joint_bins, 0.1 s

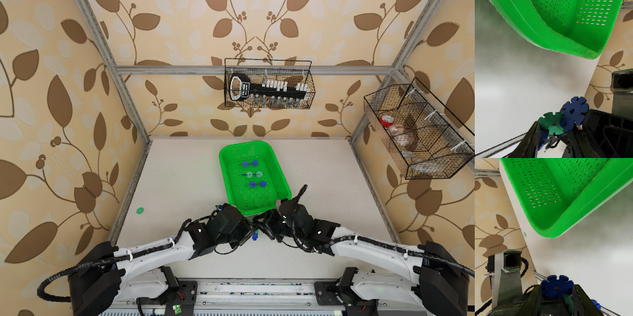R joints 53 70 36 -3 -7 88, 200 -8 136, 38 71 -59, -34 -49 -80, 31. L joints -56 68 34 -5 6 -89, 179 9 125, 34 -70 -63, 34 -54 77, 31. Camera -114 63 882, 64 0 -77, 0 -100 0

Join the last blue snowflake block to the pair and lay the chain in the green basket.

128 128 128 128 128 128 55 128 128 129 126 128 129 115
